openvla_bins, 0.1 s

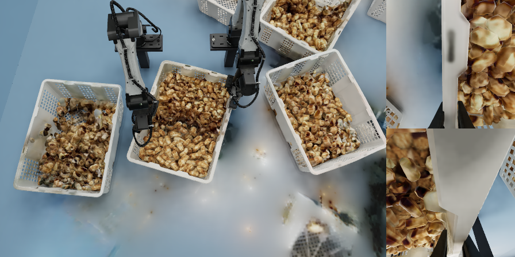R -193 -93 1218, -2 0 100, -96 -29 -2, 18. L 172 -139 1238, -14 48 86, -96 -28 0, 15. Camera 1292, 1 -31 -95

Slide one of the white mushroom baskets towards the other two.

122 132 127 127 127 122 0 120 124 129 128 127 122 0
